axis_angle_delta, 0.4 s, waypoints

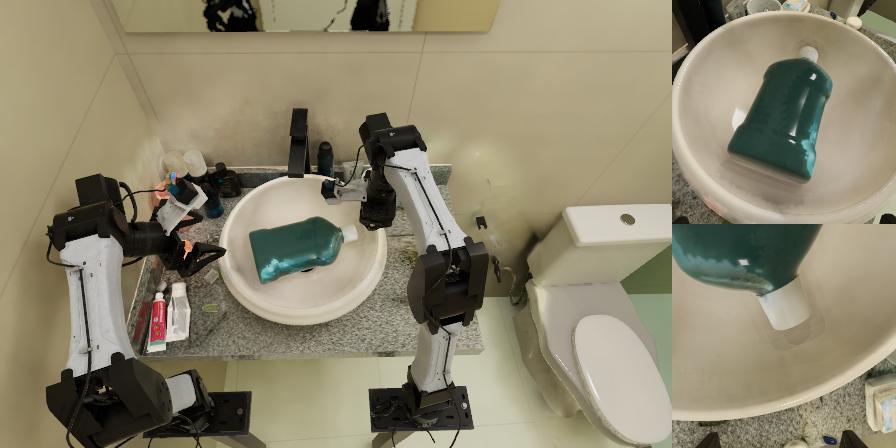R 360 -138 204, 12 7 -99, 99 -13 11, 63. L 267 185 276, 42 -68 -60, -82 -57 7, 95. Camera -144 -37 940, 55 -2 -84, -2 -100 1

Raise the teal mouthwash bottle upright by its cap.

right position: 1.5 2.9 -1.9; rotation: -0.16 0.12 0.98 15.7; gripper: 6.2
left position: -0.6 -1.2 1.2; rotation: -0.48 -0.71 -0.52 8.9
